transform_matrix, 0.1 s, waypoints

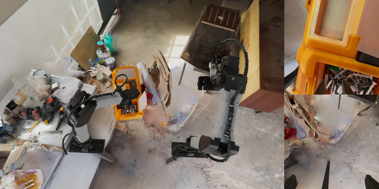R 272 -353 324, 49 -1 -87, 0 -100 1, 93. L 284 113 29, 33 18 -93, 40 -92 -3, 24. Camera -157 -46 1000, 47 3 -88, 4 -100 -1
right matrix: 0.872 0.001 0.489 0.272 0.006 -1.000 -0.009 -0.353 0.489 0.010 -0.872 0.324; gripper: 0.093
left matrix: 0.857 0.396 0.329 0.284 0.357 -0.917 0.175 0.113 0.371 -0.033 -0.928 0.029; gripper: 0.024

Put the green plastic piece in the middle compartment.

left matrix: 0.858 0.398 0.325 0.287 0.359 -0.917 0.174 0.114 0.367 -0.032 -0.930 0.013; gripper: 0.025
